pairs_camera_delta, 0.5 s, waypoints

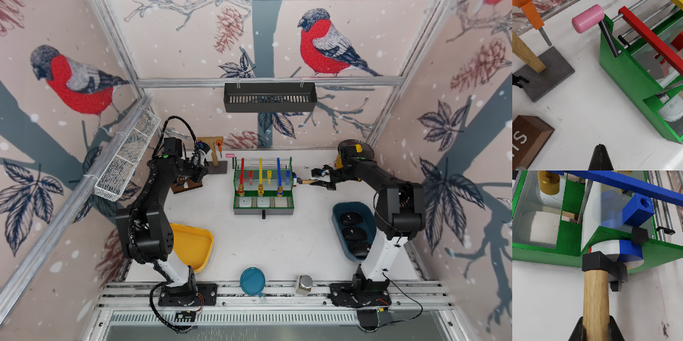R 250 50 914, -71 25 66, -2 -94 34, 17. L -211 8 866, 44 10 89, 77 47 -43, 0. Camera 848, -1 -66 -75

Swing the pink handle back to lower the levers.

R: position x=+0 y=-4 z=+0 rotation rx=-1.5 ry=-1.5 rz=+1.4 grip=-14 | L: position x=+0 y=+0 z=+0 rotation rx=+0.0 ry=-0.2 rz=+0.2
